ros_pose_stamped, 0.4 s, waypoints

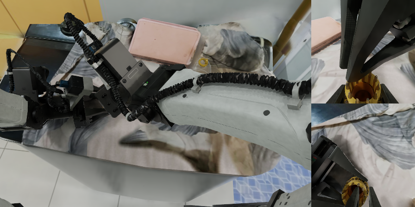R 309 82 67, 47 42 -78, 66 -75 0, 15. L 296 95 28, 17 -96 -21, -98 -18 1, 49. Camera 54 -1 546, 41 -4 -91, -5 -100 2
right_pose: {position: {x: 0.3090, y: 0.0821, z: 0.0668}, orientation: {x: -0.882, y: -0.335, z: -0.309, w: 0.118}}
right_gripper: {position: 0.0148}
left_pose: {position: {x: 0.2960, y: 0.0954, z: 0.0278}, orientation: {x: 0.598, y: -0.497, z: 0.479, w: 0.407}}
left_gripper: {position: 0.0486}

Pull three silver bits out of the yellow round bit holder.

right_pose: {position: {x: 0.3070, y: 0.0801, z: 0.0598}, orientation: {x: -0.882, y: -0.333, z: -0.311, w: 0.119}}
right_gripper: {position: 0.0141}
left_gripper: {position: 0.0425}
